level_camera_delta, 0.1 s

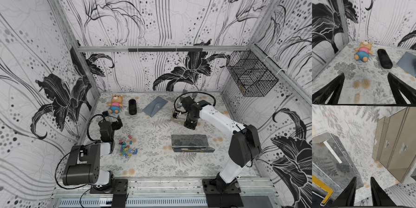R 211 746 449, 3 98 20, 36 -19 91, 32. L -300 741 500, -16 26 95, 98 -8 19, 92. Camera 882, 0 76 64, 100 0 0

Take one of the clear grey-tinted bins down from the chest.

R493448538528558506515 L500500500
